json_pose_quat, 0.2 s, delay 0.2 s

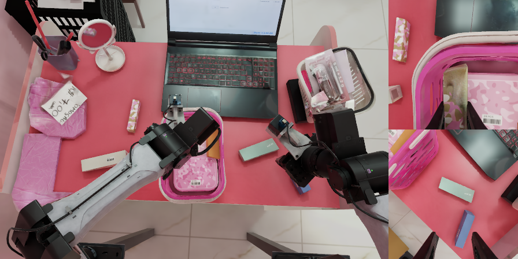R 276 -204 183, 26 27 -93, 72 -70 0, 44. L 327 66 115, 37 11 -92, 8 -99 -8, 26. Camera 144 -8 844, 27 4 -96, 4 -100 -3
{"right": {"position": [0.276, -0.204, 0.183], "rotation": [0.074, -0.904, -0.383, -0.177], "gripper": 0.044}, "left": {"position": [0.327, 0.066, 0.115], "rotation": [0.049, -0.980, -0.030, -0.192], "gripper": 0.026}}

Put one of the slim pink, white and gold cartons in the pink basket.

{"right": {"rotation": [0.074, -0.903, -0.384, -0.176], "gripper": 0.045}, "left": {"position": [0.331, 0.068, 0.113], "rotation": [0.044, -0.980, -0.023, -0.192], "gripper": 0.021}}
